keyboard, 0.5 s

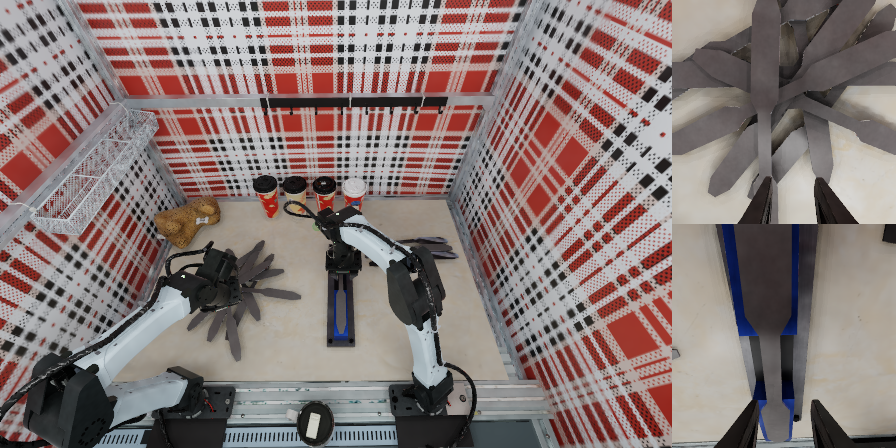R 20 779 445, 2 100 -6, 100 -2 -1, 37. L -314 775 378, -6 92 39, 95 -7 32, 29. Camera 883, 0 76 64, 100 1 0

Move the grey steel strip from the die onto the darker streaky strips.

R> a3 f14 w2 L> a17 f4 s4 q1 l1 x1
